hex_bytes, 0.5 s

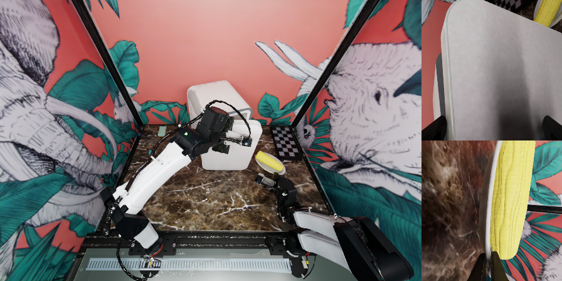R 359 716 355, 22 37 90, 13 -93 34, 4. L 83 439 405, 52 53 66, -12 82 -56, 96. Camera 790, 1 77 64, 100 -1 0

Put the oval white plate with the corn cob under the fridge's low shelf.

8567F17EF80E83B7E7FFF7E1A594A478A9A7946000
